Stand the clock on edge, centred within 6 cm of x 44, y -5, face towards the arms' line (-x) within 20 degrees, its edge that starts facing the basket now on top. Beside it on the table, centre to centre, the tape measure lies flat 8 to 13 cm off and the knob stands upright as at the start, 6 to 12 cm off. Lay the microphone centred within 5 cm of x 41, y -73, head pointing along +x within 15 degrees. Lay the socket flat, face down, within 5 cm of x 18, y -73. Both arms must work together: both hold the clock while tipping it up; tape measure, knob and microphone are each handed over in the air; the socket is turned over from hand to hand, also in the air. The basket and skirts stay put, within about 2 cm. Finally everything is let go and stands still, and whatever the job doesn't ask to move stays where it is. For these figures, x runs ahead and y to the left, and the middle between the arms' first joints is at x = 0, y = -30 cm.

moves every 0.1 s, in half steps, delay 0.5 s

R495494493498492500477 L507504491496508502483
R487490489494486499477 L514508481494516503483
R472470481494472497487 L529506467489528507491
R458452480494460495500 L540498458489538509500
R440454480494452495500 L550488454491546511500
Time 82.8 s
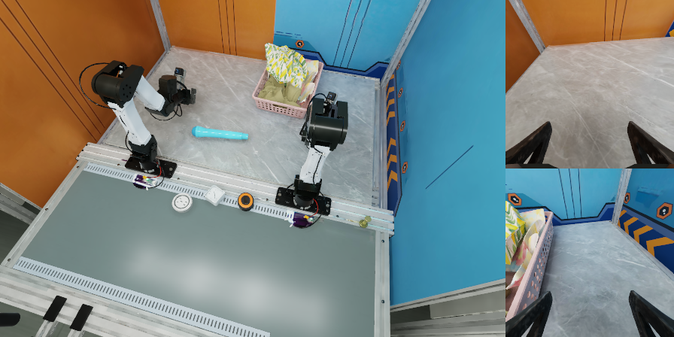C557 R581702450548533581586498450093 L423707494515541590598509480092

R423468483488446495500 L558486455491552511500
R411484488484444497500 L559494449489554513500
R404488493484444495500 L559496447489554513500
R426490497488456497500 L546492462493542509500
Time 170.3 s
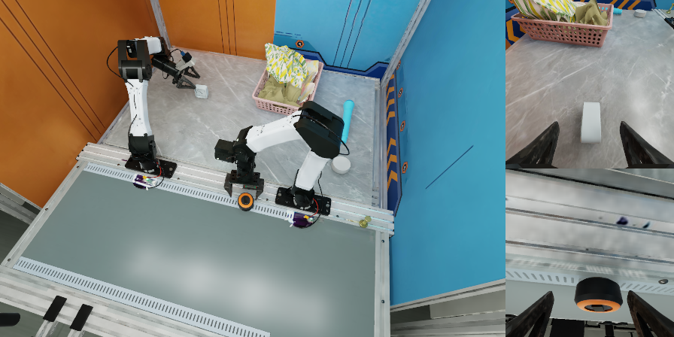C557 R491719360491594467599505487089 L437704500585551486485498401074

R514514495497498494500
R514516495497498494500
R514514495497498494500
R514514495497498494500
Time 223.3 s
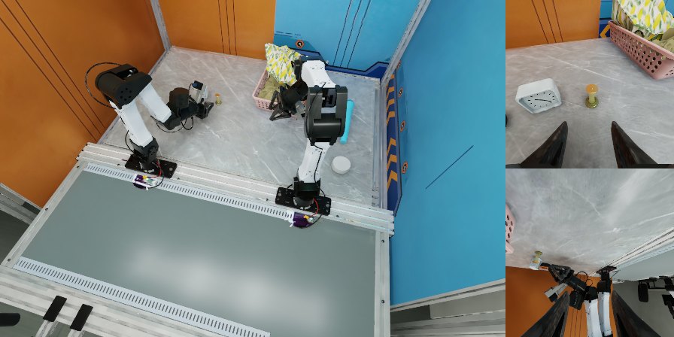C557 R516685429438578502505506400051 L450709475550537578584500446054

L502492498
L502492498
L502492498
L502496498
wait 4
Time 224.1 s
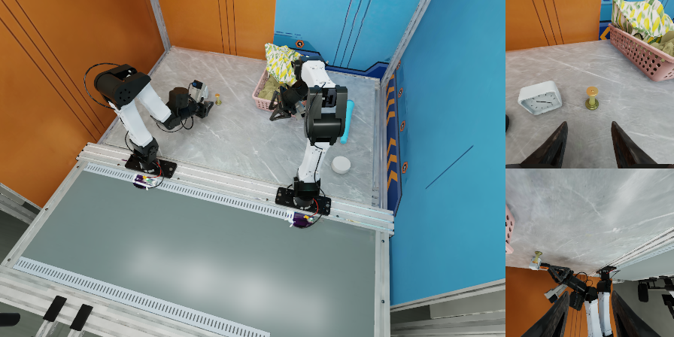C557 R516685429438578502505506400051 L450708475550536578584500446054

hold
hold
hold
hold
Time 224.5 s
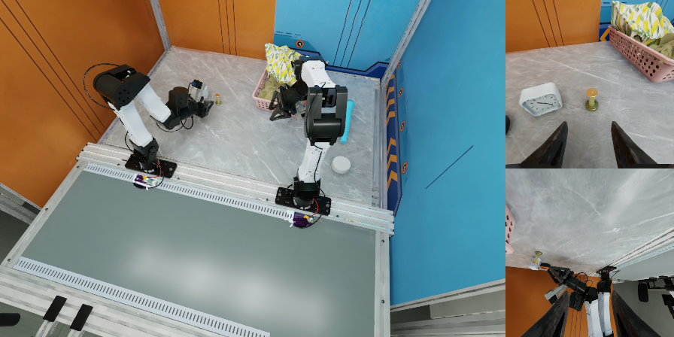C557 R516685429438578502505506400051 L450708475551536578584500446054

hold
hold
hold
hold
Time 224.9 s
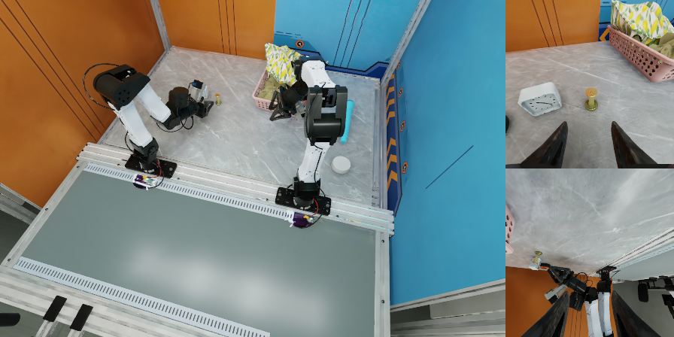C557 R516685429438578502505506400051 L451708475551536578584500446054

hold
hold
hold
hold
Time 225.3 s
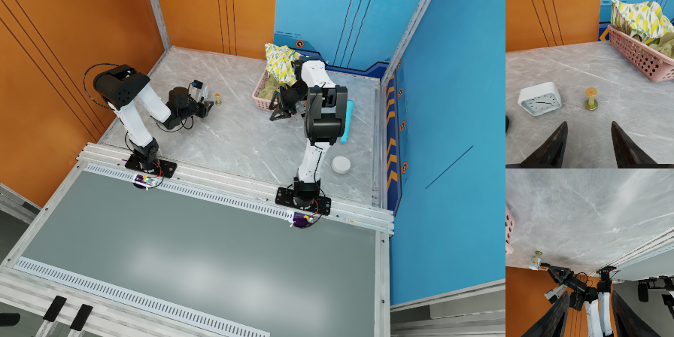C557 R516685429438578502505506400051 L451708475551536578584500446054

done
